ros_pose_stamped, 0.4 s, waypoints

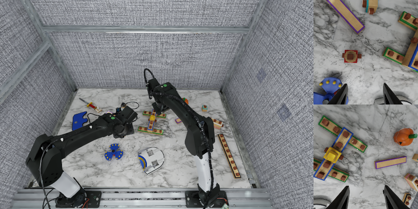R 419 -109 168, 36 -15 -92, 37 -88 29, 53. L 311 106 117, 44 2 -90, 24 -96 10, 53. Camera -128 -60 869, 64 -1 -77, 0 -100 1
right_pose: {position: {x: 0.4191, y: -0.1092, z: 0.1682}, orientation: {x: 0.957, y: 0.213, z: 0.163, w: 0.113}}
right_gripper: {position: 0.0533}
left_pose: {position: {x: 0.3106, y: 0.1061, z: 0.1169}, orientation: {x: 0.965, y: 0.131, z: 0.224, w: 0.022}}
left_gripper: {position: 0.0534}

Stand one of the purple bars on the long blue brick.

right_pose: {position: {x: 0.4387, y: -0.1694, z: 0.1799}, orientation: {x: 0.864, y: 0.477, z: 0.073, w: 0.142}}
right_gripper: {position: 0.0535}
left_pose: {position: {x: 0.3211, y: 0.0029, z: 0.0931}, orientation: {x: 0.892, y: -0.045, z: 0.447, w: 0.036}}
left_gripper: {position: 0.0539}
